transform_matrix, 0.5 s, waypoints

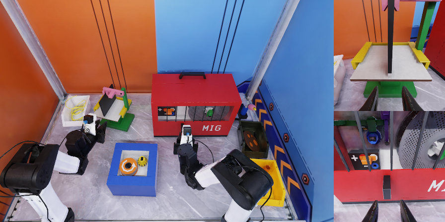R 370 -144 122, 98 -1 -20, -1 -100 -1, 32. L 432 242 132, 95 -27 -12, -28 -96 0, 35. Camera -127 -58 873, 65 -1 -76, -1 -100 0
right matrix: 0.196 -0.009 0.981 0.370 -0.015 -1.000 -0.006 -0.144 0.980 -0.013 -0.196 0.122; gripper: 0.032
left matrix: 0.118 -0.275 0.954 0.432 -0.038 -0.961 -0.273 0.242 0.992 -0.004 -0.124 0.132; gripper: 0.035

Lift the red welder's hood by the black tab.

right matrix: 0.211 0.010 0.977 0.401 -0.002 -1.000 0.011 -0.139 0.978 -0.004 -0.211 0.108
left matrix: 0.110 -0.277 0.955 0.442 -0.034 -0.961 -0.275 0.239 0.993 -0.002 -0.116 0.132; gripper: 0.036
